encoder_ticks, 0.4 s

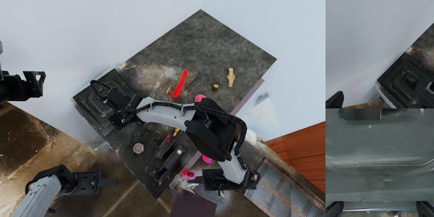R joints 60 127 92 -31 6 13, 274 124 22, 30 30 -91, 71 -70 0, 94. L joints 19 52 65 -47 16 11, 279 356 311, 84 0 -54, -1 -100 -1, 94. Camera 1 -2 704, 41 -6 -91, -3 -100 6
2727,3492,3095,1697,2118,2197,94,2259,2639,2789,1514,2226,2170,94

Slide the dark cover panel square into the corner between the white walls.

2703,3347,3040,1635,2141,2223,94,2278,2636,2730,1526,2291,2241,94
